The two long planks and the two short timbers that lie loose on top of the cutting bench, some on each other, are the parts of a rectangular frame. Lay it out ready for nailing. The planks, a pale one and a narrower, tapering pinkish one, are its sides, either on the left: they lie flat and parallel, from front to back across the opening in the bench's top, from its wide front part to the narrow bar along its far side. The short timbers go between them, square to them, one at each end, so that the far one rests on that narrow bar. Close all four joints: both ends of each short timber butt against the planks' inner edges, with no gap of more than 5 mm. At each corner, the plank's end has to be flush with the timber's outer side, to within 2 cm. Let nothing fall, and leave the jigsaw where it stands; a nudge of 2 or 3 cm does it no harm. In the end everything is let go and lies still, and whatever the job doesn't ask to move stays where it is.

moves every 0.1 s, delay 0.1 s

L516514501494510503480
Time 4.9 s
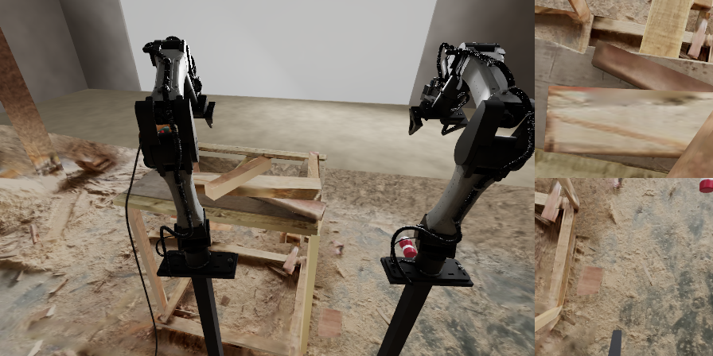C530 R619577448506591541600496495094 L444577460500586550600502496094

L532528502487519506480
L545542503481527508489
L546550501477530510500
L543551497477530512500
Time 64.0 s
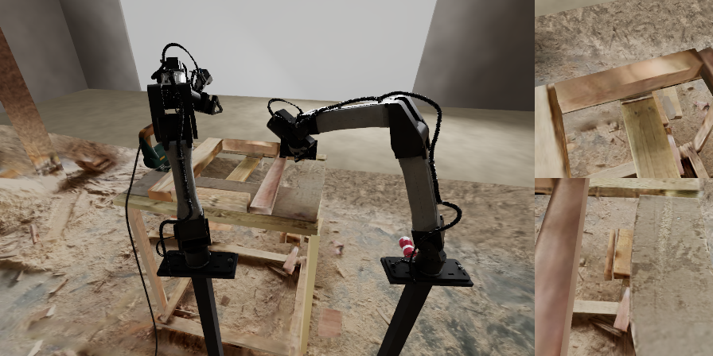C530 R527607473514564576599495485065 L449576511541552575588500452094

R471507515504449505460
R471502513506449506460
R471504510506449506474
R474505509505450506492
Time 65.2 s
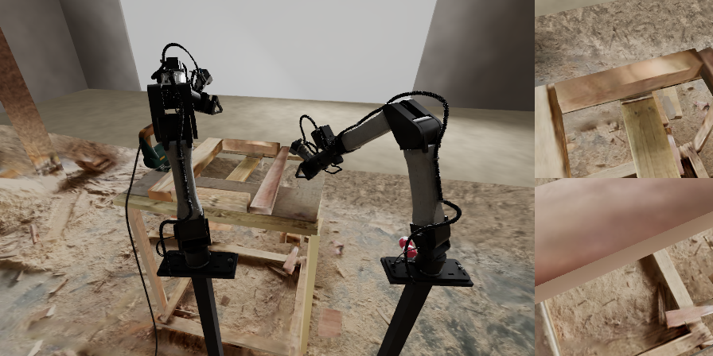C530 R524635483444573540555497583000 L449576511541552575588500452094

R473518514501484503500
R476514509500489503500
R477508506500492503500
R477503503500494503500
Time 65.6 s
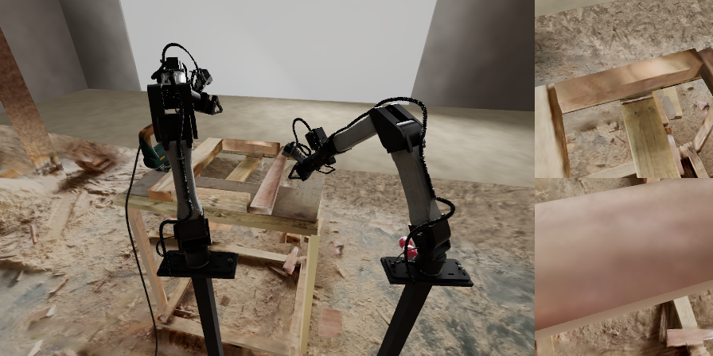C530 R519639487440572534547497588000 L449576511541552575588500452094

R475501503500495504500
R471498500501493506500
R466497495502491507500
R462494492502490509500
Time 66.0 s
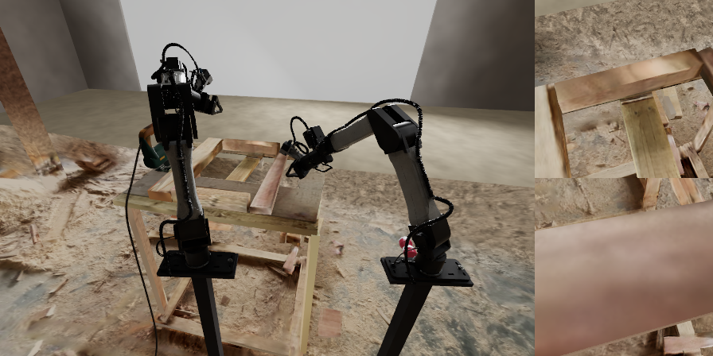C530 R515638489439571534545496589000 L449576511541552575588500452094

R459490492503489510500
R460487494505490511500
R459485494505489512500
R461485494505490512500
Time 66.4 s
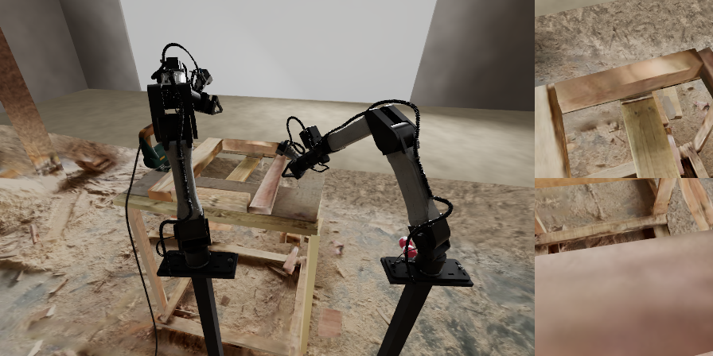C530 R512637487437570532542497590000 L449576511541552575588500452094

R462486494505490512500
R463486494505490511500
R463486494505490511500
R463486494505490511500
R463486494505490511500
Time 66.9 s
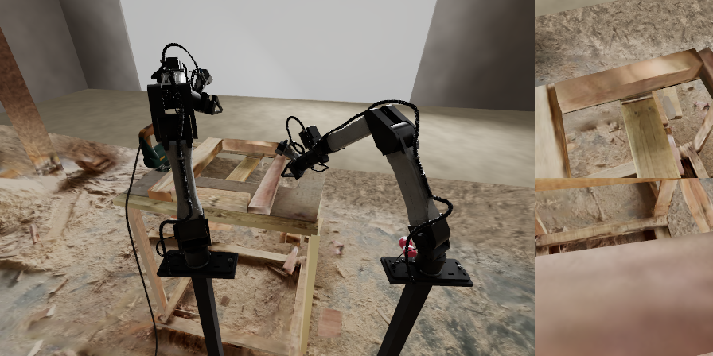C530 R511637487436570532542497591000 L449576511541552575588500452094

R467487495505491511500
R467486495505491511500
R476490496504494508500
R485494498502496505500
R495494497502497504500
R505494496501498503500
R514491494501498502500
R524487493500499501500
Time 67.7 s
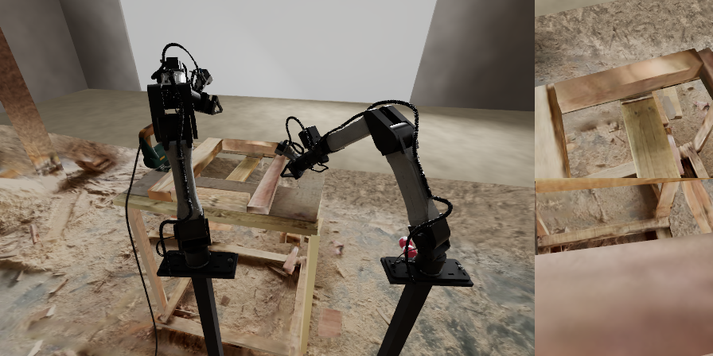C530 R512639486436571530541498591000 L449576511541552575588500452094

R532469494502500501540
R538453495503500502540
R542443493503500502540
R543443489502499502540
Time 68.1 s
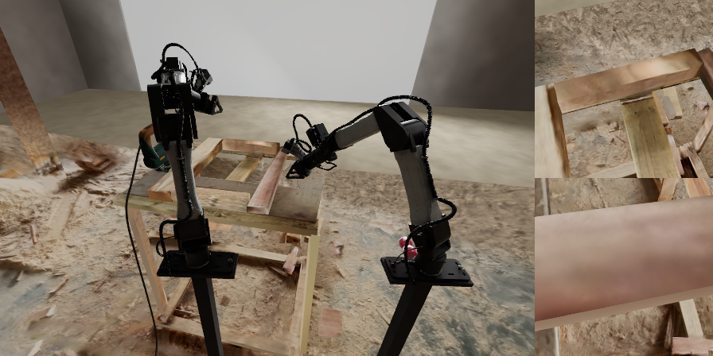C530 R521629484436570532542496591046 L449576511541552575588500452094

R540451484500498501540
R537461482498498500528
R529475483496498500512
R521484485496498500500
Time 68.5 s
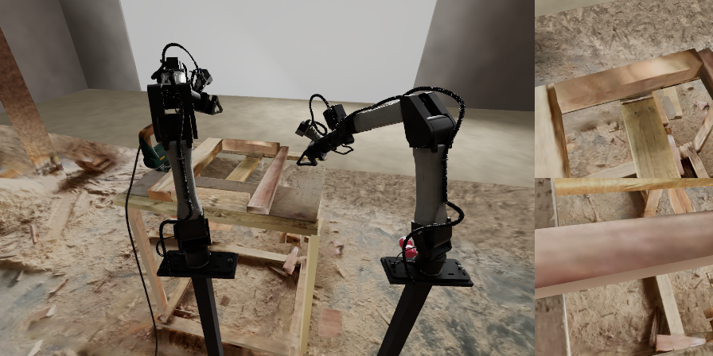C530 R531614483435568534542494591091 L449576511541552575588500452094

R513492488497498500500
R508493492
R506492494
R506491496
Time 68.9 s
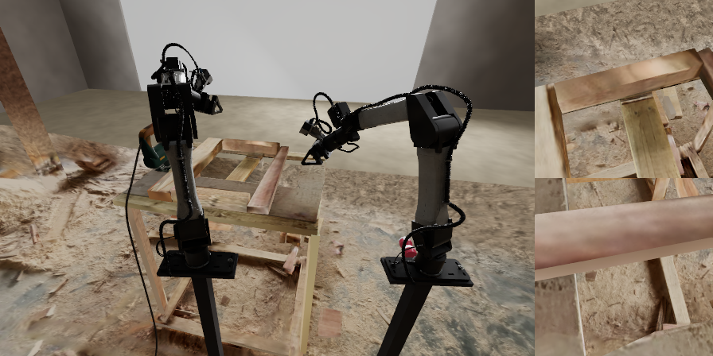C530 R533614480436570531541497591093 L449576511541552575588500452094

R505490497
R505490497
R505491498
R503496498
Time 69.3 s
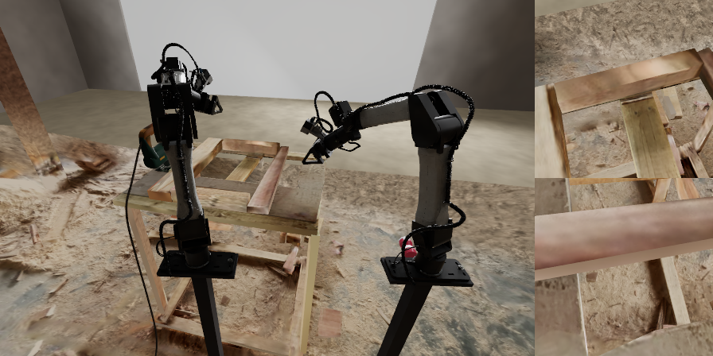C530 R534611480435569532541496591093 L449576511541552575588500452094

R502501498
R501505498
R500504499
R500502500
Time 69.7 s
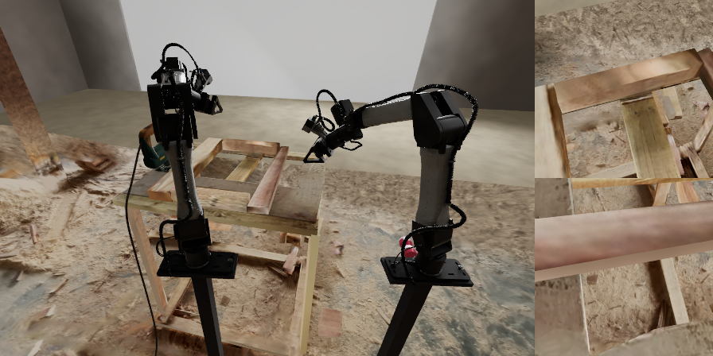C530 R535611479435569531540497591093 L449576511541552575588500452094

hold
hold
hold
hold
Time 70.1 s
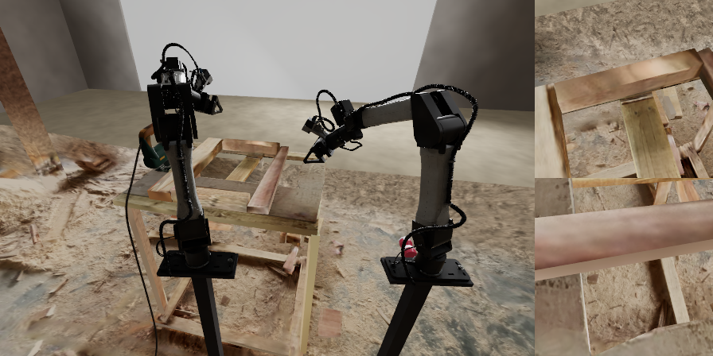C530 R535611479435569531540497591093 L449576511541552575588500452094

hold
hold
hold
hold
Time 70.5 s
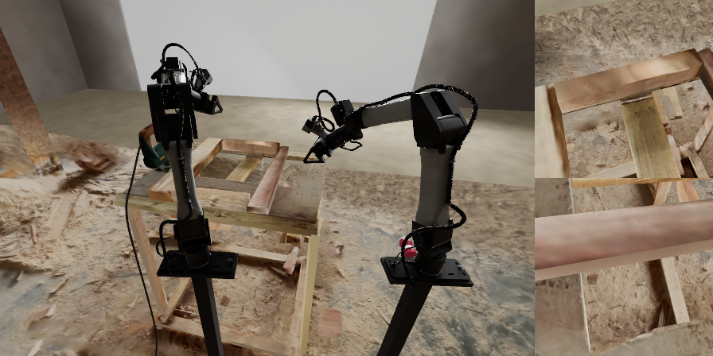C530 R535611479435569531540497591093 L449576511541552575588500452094

hold
hold
hold
hold
